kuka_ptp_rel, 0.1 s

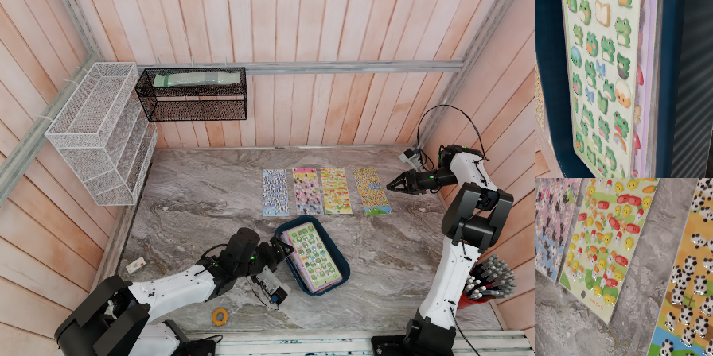R joints -23 138 120 -79 -51 -37, 461 -359 107, 23 74 -63, 28 -67 -69, 30. L joints -44 76 29 10 17 103, 221 25 99, 35 -73 -58, -25 53 -81, 88. Camera -108 68 874, 63 -1 -78, -2 -100 -1

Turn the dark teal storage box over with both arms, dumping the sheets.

R: PTP_REL {A1 0.93, A2 -3.14, A3 -3.84, A4 1.17, A5 1.28, A6 -2.03}
R: GRIP(30.3)
L: PTP_REL {A1 0.04, A2 -0.20, A3 -0.07, A4 0.35, A5 0.04, A6 -0.13}
L: GRIP(88.9)
